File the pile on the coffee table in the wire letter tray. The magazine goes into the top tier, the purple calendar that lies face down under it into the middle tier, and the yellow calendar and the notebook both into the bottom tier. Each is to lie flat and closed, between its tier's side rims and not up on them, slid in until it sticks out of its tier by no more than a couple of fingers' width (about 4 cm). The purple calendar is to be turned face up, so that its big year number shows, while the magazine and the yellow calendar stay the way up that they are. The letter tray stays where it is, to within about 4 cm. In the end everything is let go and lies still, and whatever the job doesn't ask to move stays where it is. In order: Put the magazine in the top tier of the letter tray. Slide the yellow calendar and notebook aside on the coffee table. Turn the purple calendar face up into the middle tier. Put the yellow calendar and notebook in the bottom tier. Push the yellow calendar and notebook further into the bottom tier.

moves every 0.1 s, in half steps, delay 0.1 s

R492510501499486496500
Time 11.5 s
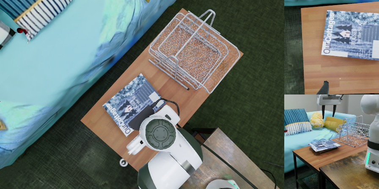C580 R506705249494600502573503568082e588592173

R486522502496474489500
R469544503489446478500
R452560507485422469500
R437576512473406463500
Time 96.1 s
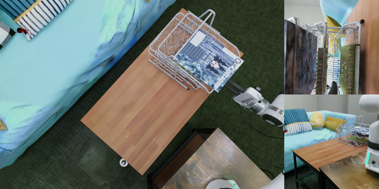C580 R614780314421504561503600497059e639666240

hold
R502504502
R502504502
R502504502
R502504502
R499504504
R499504504
R499504504
R499504504
R502504502
R502504502
R504502503
hold
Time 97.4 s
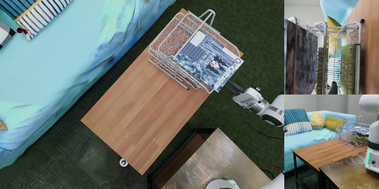C580 R614780314421504561503600497059e639667240

hold
hold
hold
hold
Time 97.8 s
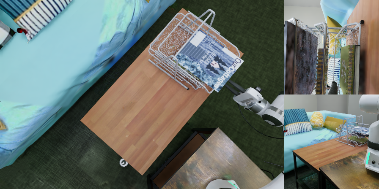C580 R615780314421504561503600498059e639667240

hold
hold
hold
hold
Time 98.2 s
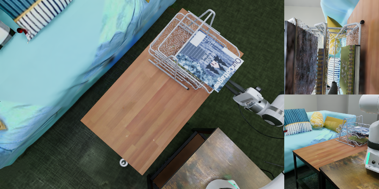C580 R615780314421504561503600498059e639667240

done
